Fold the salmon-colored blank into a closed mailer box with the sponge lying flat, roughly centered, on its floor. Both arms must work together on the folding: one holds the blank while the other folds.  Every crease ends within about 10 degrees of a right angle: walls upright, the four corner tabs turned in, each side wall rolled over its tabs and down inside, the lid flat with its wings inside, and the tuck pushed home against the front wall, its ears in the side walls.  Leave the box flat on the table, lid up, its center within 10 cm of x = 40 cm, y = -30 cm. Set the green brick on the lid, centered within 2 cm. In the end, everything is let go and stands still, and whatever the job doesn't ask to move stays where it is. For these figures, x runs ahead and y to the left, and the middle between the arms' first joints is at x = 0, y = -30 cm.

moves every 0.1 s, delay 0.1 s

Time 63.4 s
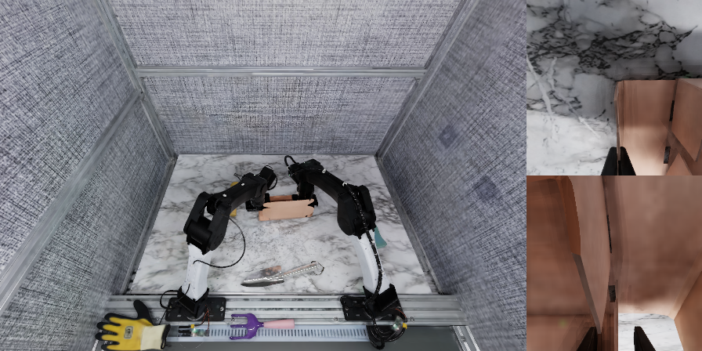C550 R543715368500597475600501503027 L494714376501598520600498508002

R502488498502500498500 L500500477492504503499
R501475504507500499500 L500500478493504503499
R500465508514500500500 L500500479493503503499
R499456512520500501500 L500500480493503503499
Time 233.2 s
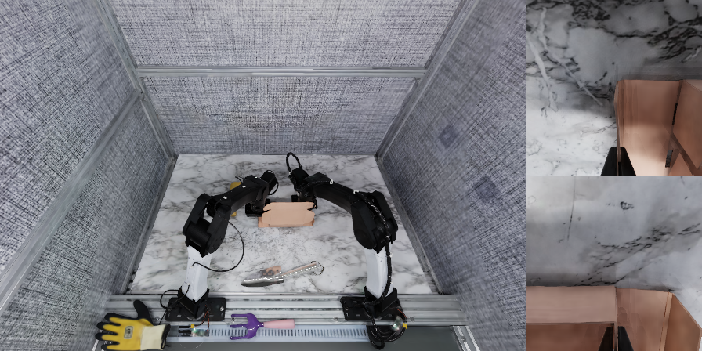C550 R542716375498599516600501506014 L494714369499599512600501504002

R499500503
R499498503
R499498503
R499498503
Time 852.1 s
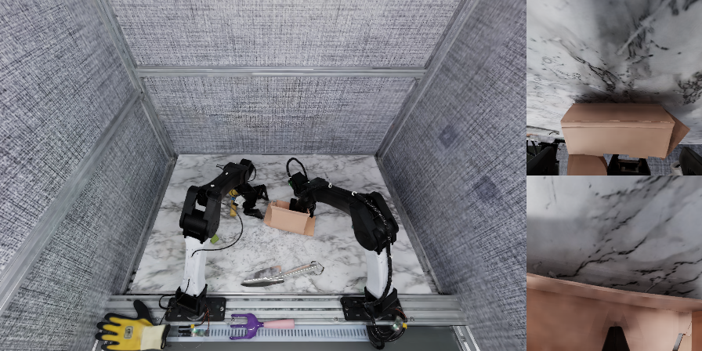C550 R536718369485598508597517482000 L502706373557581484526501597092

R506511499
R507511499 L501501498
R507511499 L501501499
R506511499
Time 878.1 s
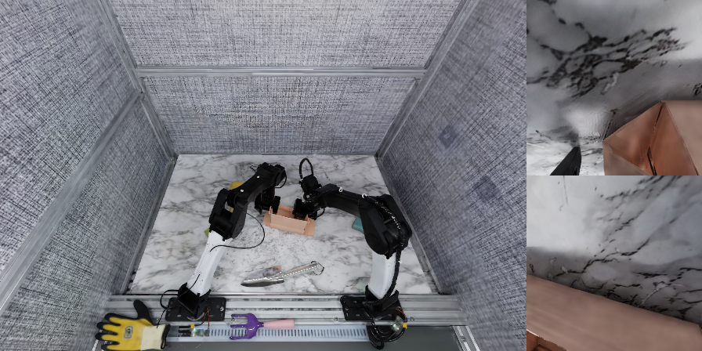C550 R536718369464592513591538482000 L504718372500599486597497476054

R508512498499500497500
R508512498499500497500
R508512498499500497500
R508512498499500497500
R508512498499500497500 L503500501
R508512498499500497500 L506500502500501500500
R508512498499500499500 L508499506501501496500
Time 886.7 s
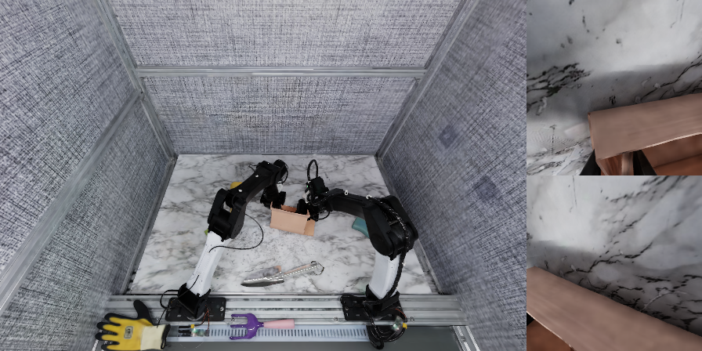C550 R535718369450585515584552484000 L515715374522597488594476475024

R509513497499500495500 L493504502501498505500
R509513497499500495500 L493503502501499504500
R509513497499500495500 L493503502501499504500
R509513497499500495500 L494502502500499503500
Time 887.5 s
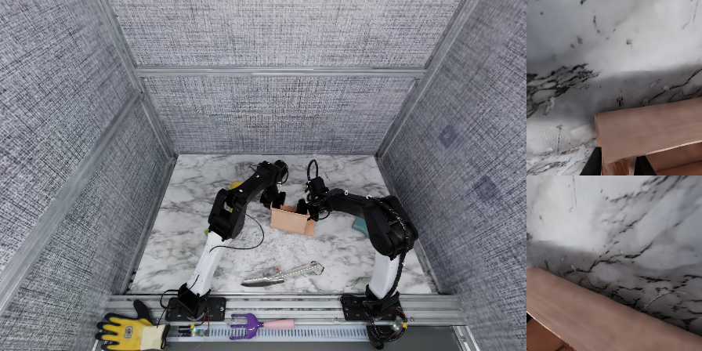C550 R535718369450585515584552484000 L514715375519597488594478475024

R509513497499500495500
R509513497499500495500
R509513497499500495500
R509513497499500495500
R509513497499500495500
R509513497499500495500
R509513497499500495500 L499501500501500503495
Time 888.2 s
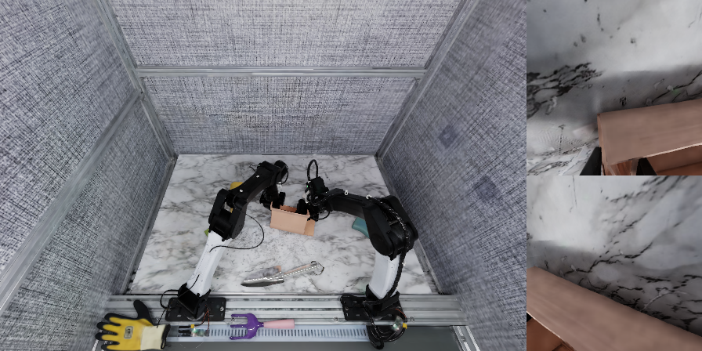C550 R535718369450585515584552484000 L514715375518598488595479475024

R509513497499500495500 L498503500502499506495
R509513497499500495500 L496503501502499508491
R509513497499500495500 L495504502503499509494
R509513497499500495500 L495503502503499510493
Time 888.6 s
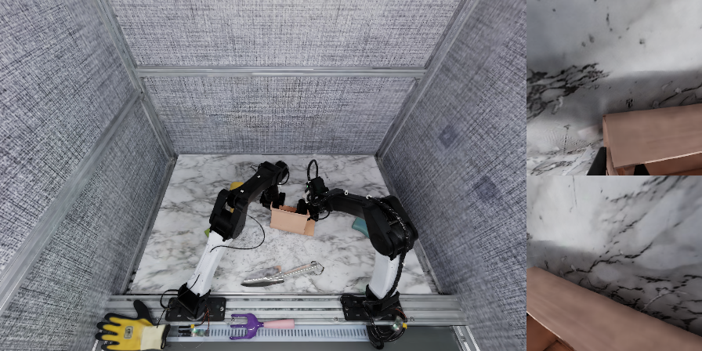C550 R535718369450585515584552484000 L513716375512599490596486476014

R509513497499500495500 L495503501503499510500
R509513497499500495500 L496501501503500509500
R509513497499500495500 L497501501502500508500
R509513497499500495500 L497499501502500506500
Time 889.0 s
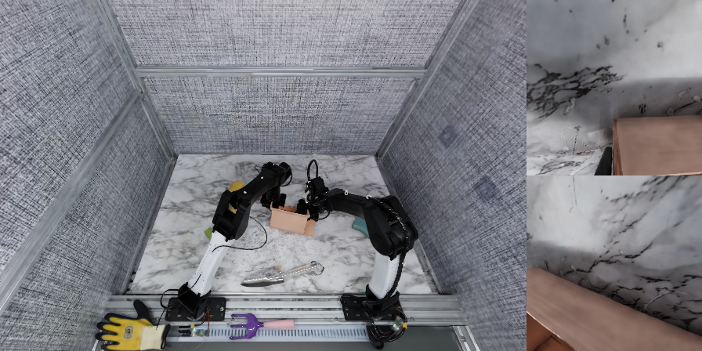C550 R535718369450585515584552484000 L511717375503600492597495475009

R509513497499500495500 L498498500501499503500
R509513497499500495500 L499498499
R509513497499500495500 L499498499
R509513497499500495500 L499498499
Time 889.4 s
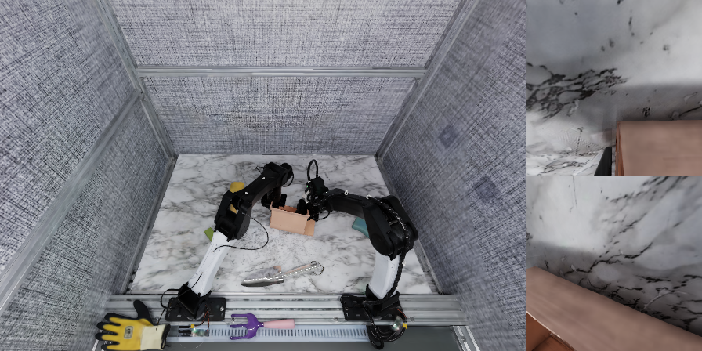C550 R535718369450585515584552484000 L511718376501600493597497476009

R509513497499500495500 L499498499
R509513497499500495500 L500498499
R509513497499500495500 L500498499
R509513497499500495500 L500498499
R509513497499500495500 L500498499
R509513497499500495500 L500498499
R509513497499500495500 L500498499
R509513497499500495500
R509513497499500495500 L500498499
R509513497499500495500
R509513497499500495500 L500498500
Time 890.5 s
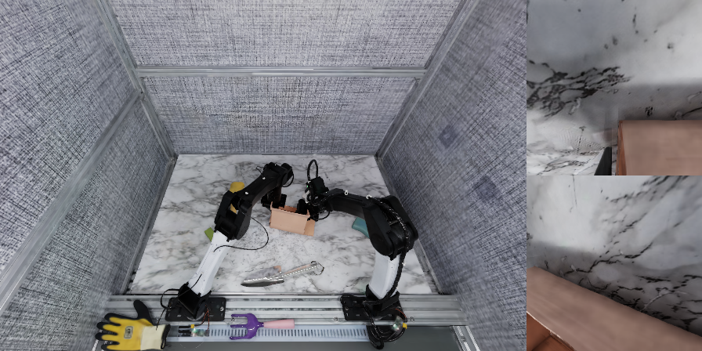C550 R535718369450585515584552484000 L511718375500600492597498476009

R509513497499500495500 L501497501
R509513497499500495500 L501497501
R509513497499500495500 L501497501
R509513497499500495500 L501497501
R509513497499500495500 L501497501
R509513497499500495500 L501497501
R509513497499500495500 L501497501
R509513497499500495500 L502497501
R509513497499500495500 L503498500
R509513497499500495500 L504498500
R509513497499500495500 L505497501
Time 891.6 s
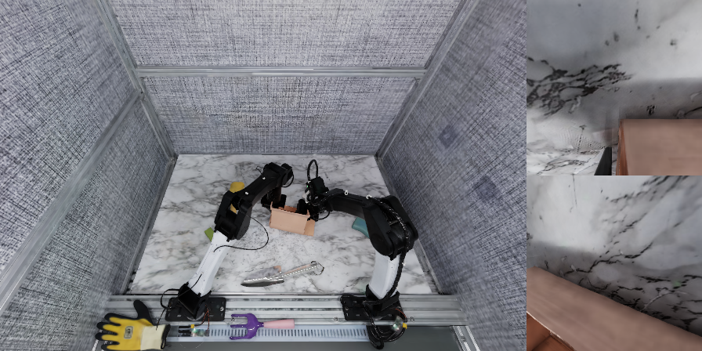C550 R535718369450585515584552484000 L510718375499600492597499476009

R509513497499500495500 L505498502
R509513497499500495500 L505498502
R509513497499500495500 L504501502
R509513497499500495500 L503501502
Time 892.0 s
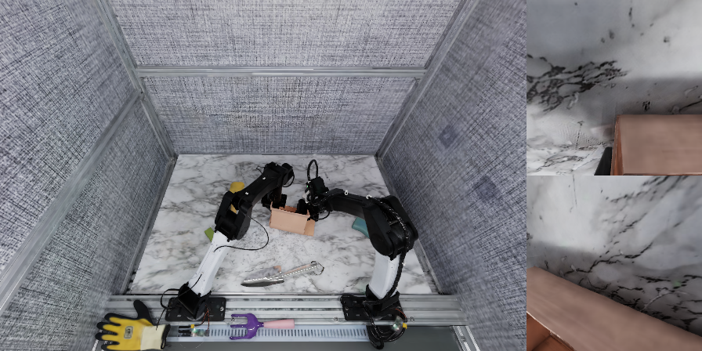C550 R535718370450585515584552484000 L511717375500600492597498476009

R509513497499500495500 L503501502
R509513497499500495500 L503501502
R509513497499500495500 L503501502
R509513497499500495500 L503501502
R509513497499500495500 L503501501
R509513497499500495500 L502502501
R509513497499500495500 L501502501
R509513497499500495500 L501502501
R509513497499500495500 L501502501
R509513497499500495500 L501502501
R509513497499500495500 L500502500
R509513497499500495500 L500502500
R509513497499500495500 L500503500
R509513497499500495500 L499503500
R509513497499500495500 L499503500
R509513497499500495500 L499503499
R509513497499500495500 L499502499
R509513497499500495500 L499503499
R509513497499500495500 L499502499
R509513497499500495500 L499502499
R509513497499500495500 L499502499
R509513497499500495500 L499502499
R509513497499500495500 L499502499
R509513497499500495500 L499502499
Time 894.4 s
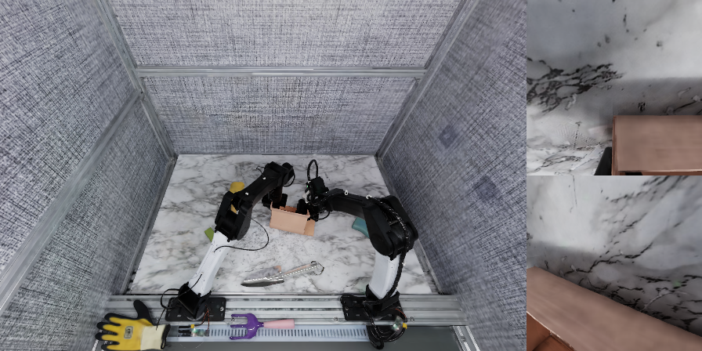C550 R535718370450585515584552484000 L512717375500600493597498476009

R508510498499500495500 L499501499
R506507499499500495500
R504503500499500495500
R503499501499500495500
R508490500499500495500
R513481499500500496500
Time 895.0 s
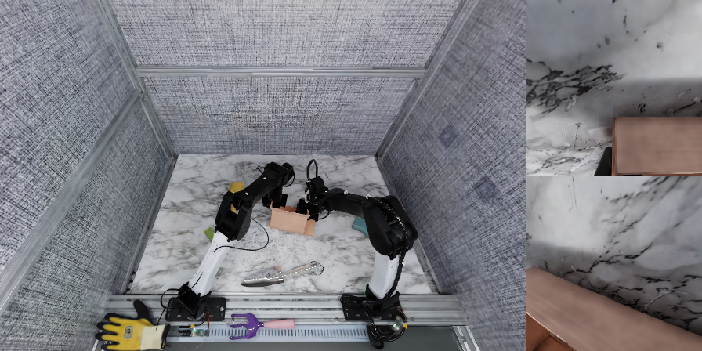C550 R535718370452586515585550483000 L512717375500600493597498476009

R517474498499500495500
R519467497498499495500
R519464497495499490500
R518461499494499488500
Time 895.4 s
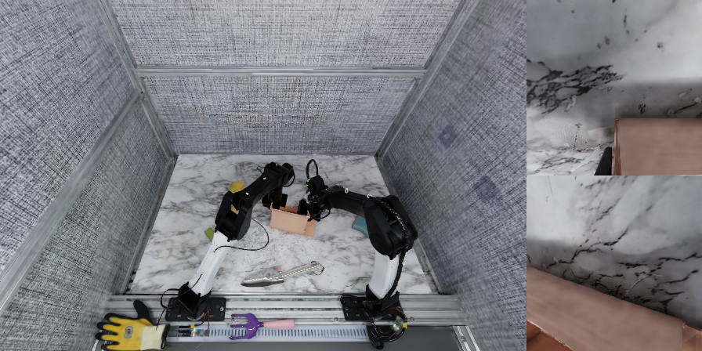C550 R539717367459591508588542480000 L512717375500600493597498476009

R516462499492498485515
R519472494489498483515
R522483487485498481527
R524487482483498480516
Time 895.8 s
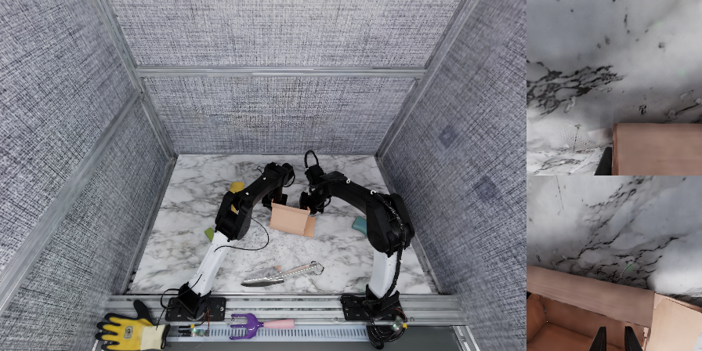C550 R543709369472596500593527477021 L512717375500600493597498476009

R518486485488497486509 L499499500
R513486489493496491500 L498499500500498500500
R508486494497495495500 L495499499500496500500
R502486501499493498500 L493499498500494500500
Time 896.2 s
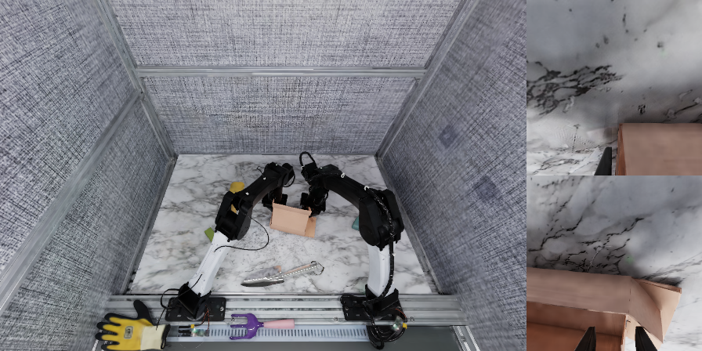C550 R546709365484598488596513477029 L512717375500600493597498477009

R497486507501491499500 L490499497500492500500
R495486508502490500500 L490495498502490499500
R494486508502489501500 L489493498502489499500
R494486508502489501500 L487493498501488500500
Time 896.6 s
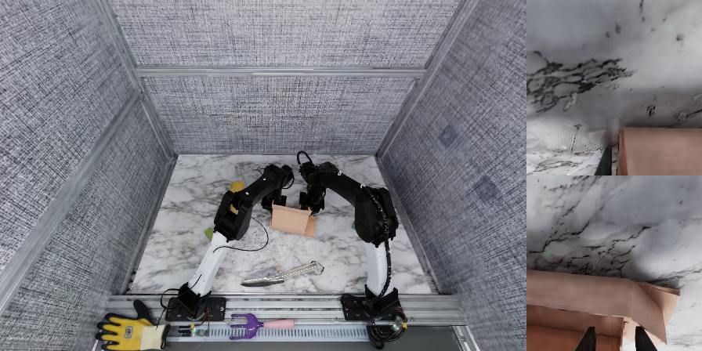C550 R545710368486598487598512484029 L511719373500600492598498482009

R496486506502491501500 L488493500501491500500
R496486505502492501500 L487493500501491500500
R496485505501492501500 L486493500501491500500
R495485506502493501500 L486493500500491500500
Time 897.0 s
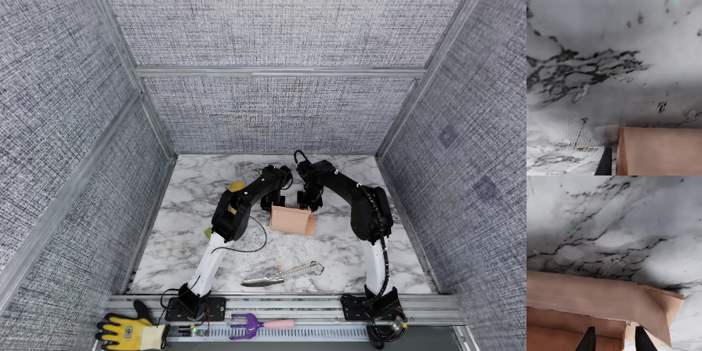C550 R544710370487598486599512491029 L509719373501600493599498489009

R495485506502493501500 L486493500500491500500
R496486504501493501500 L485493500501492500500
R496485504501494501500 L485492500501492500500
R497486503501494501500 L486493500501493501500
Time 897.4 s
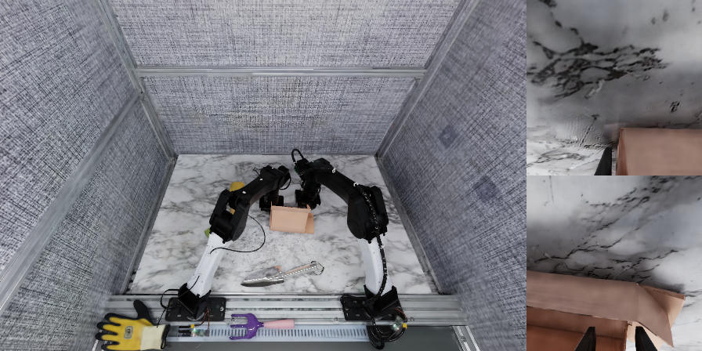C550 R542710372487598486599512497029 L508719372502600493600498494009

R499486501501496501500 L488493501501494501500
R499485501501497501500 L490492501501496501500
R500485501502498502500 L490492501501496501500
R499485501502498502500 L490493501501497501500
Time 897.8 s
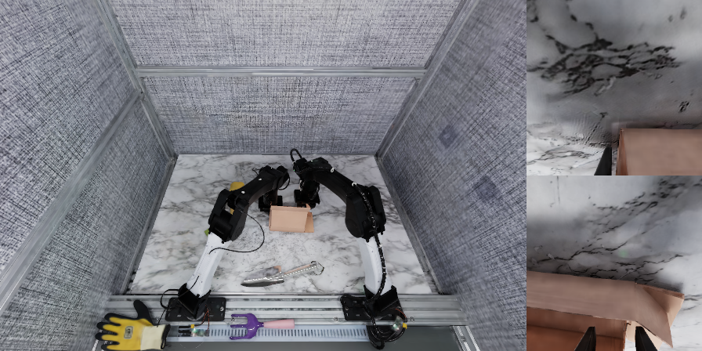C550 R542710372488598485599512499029 L508719372502600492600498497009

R500486501502498502500 L490492501501497501500
R499486501 L491493502
R499487502 L494493502
R500489501 L498493501
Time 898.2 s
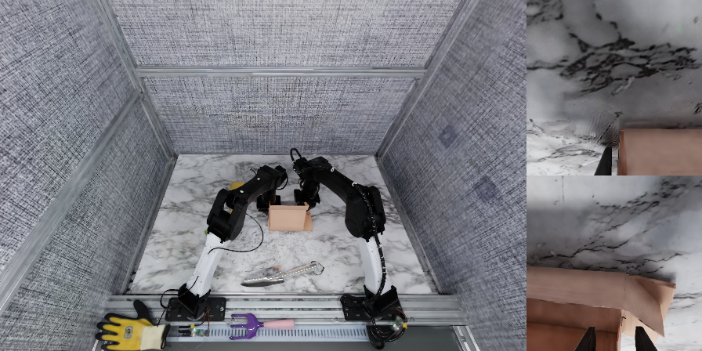C550 R542708372488598485599512500029 L505719373501600492600499500009

R500491501 L501493500
R500493501 L502495500
R500493501 L502498499
R500494502 L502500499
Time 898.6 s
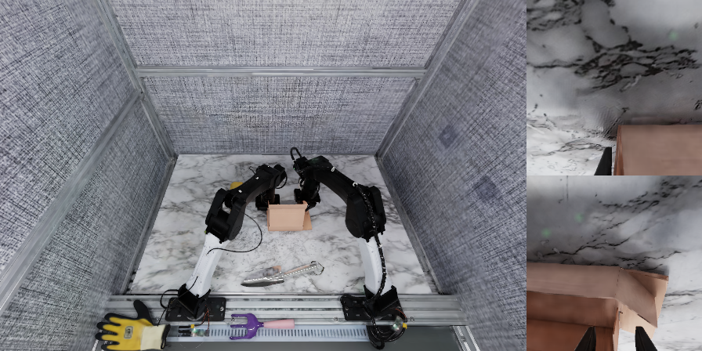C550 R542707372488598485599513501029 L504717373501600493600499500009

R500497501 L502500499
L502500499
L502500499
L502500499
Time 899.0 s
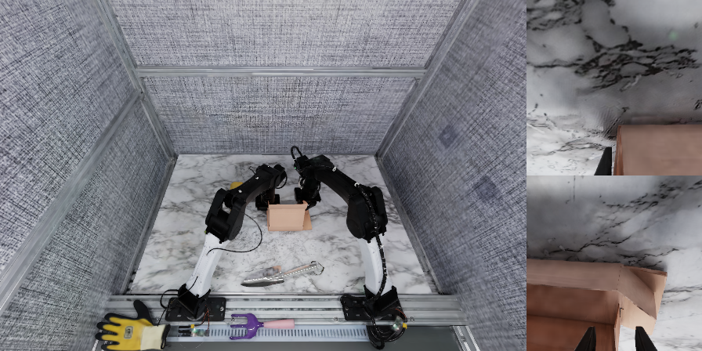C550 R542706372487598486599513501029 L504717373501600493600499500009

hold
R504500500 L504500499500500499514
R508499500 L506499499500499499514
R511497500500499500500 L509500499500499500526
R513497499499498500500 L513500499500499501518
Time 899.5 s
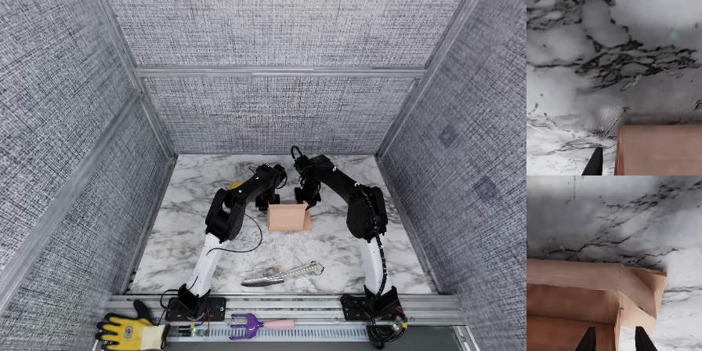C550 R542705372487598487599513501029 L504717373501600493600499500030

R515497499499498499506 L513502499500500503510
R515499497498497499506 L509507498500500505500
R511500496498498499500 L502516497498499506500
R507501496 L498523497496499506500
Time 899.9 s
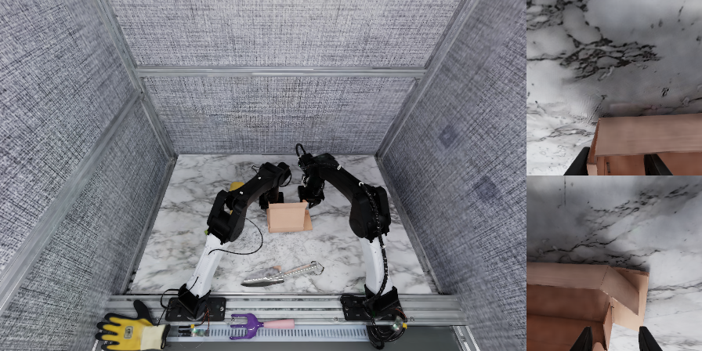C550 R546704373487598487599514503035 L508713373501600496600499500040

R505502495 L498524499497499505500
R504502495 L499524500497499504500
R504502495 L500523500498499503500
R503503496 L500524500498500503500
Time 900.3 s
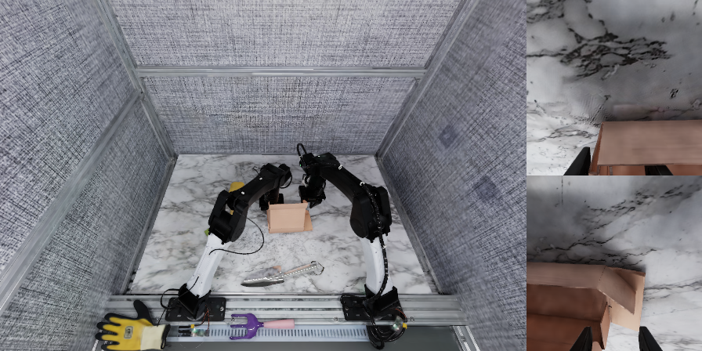C550 R546704373487598487599514503035 L508715372499600495600501501040

R503503496 L500526500498500503500
R503502498 L500528500498500503500
R502501499 L500528500500500503500
L500527500502500503500
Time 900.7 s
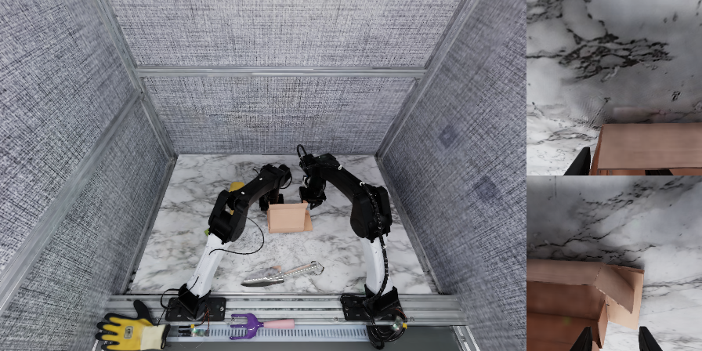C550 R547704372487598485599513503035 L507716372499600495600501501040

L500524501505500503500
L502516503508500502500
L503513504509500502500
L503513504509500502500
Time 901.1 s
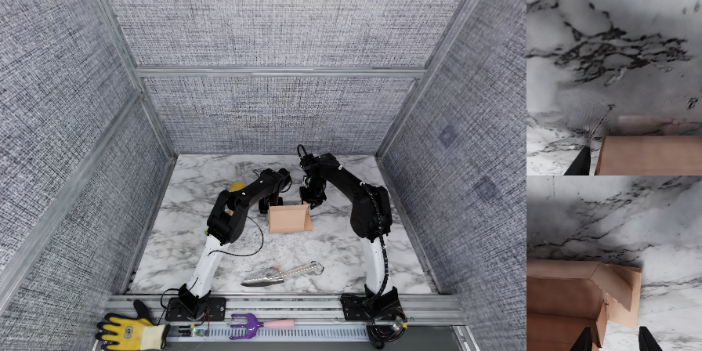C550 R547704372487598485599513503035 L507719371497600500600503500040

L503513504506500501500
L502513503504500501500
L502513503
L502513503
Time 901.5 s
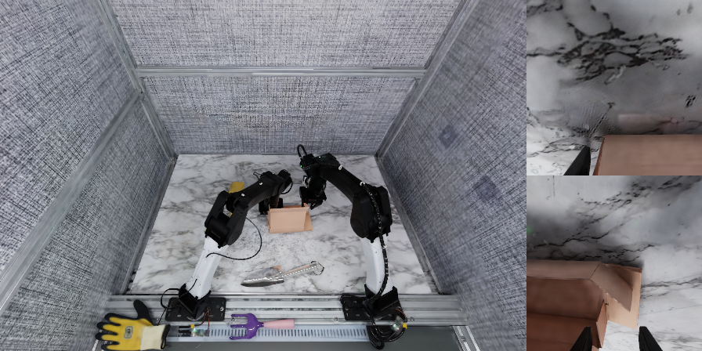C550 R547704372487598485599513503035 L507719371497600504600503500040

L502513503
L502513503
L502513503
L502513503
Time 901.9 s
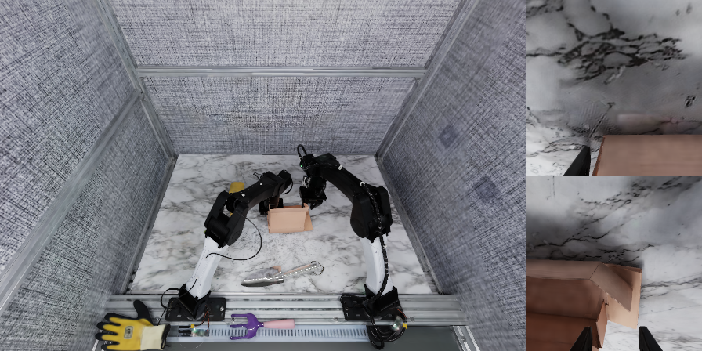C550 R547704372487598485599513503035 L507719371497600505600503500040

L502513503
L502513503
L502513503
L502513503
L502513503
L502513503
L502513503
R501506501501498498500 L502513503
R503513502501495496500 L502513503
R502519502501496496500 L502513503
R502524501500497497500 L502513503
R501527500499498498500 L502513503
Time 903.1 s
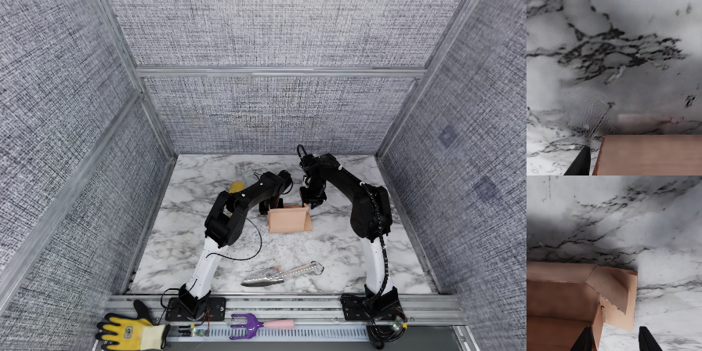C550 R548706372490599486599511505035 L507719371497600505600503500040

R499527501 L502513503
R498524501 L502513503
R497522500 L502513503
R496520497 L502513503
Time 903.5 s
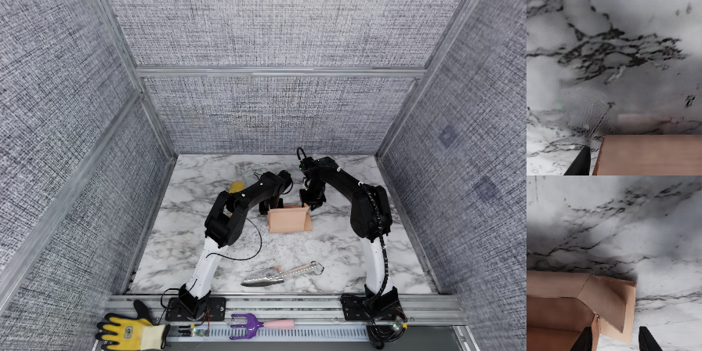C550 R548709373490599487599511506035 L507719371497600505600503500040

R494518494498499500500 L502513503
R493518492497499501494 L502513503
R492515491497499502494 L502513503
R491512492498500503493 L502513503
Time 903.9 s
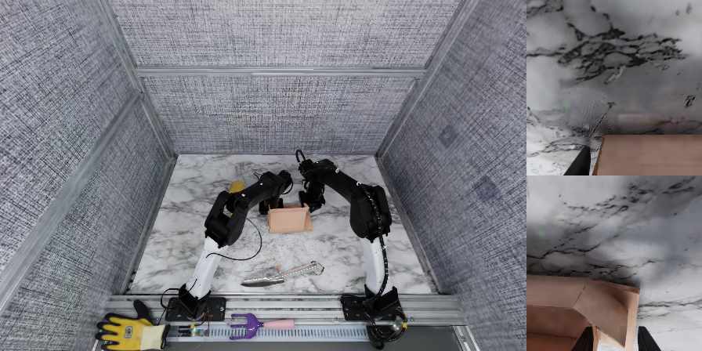C550 R547712371490599486599511507030 L507719371496600505600504500040

R489510491498500504500 L502513503
R489507493499500503500 L502513503
R489504494500500505493 L502513503
R488502494500500507493 L502513503
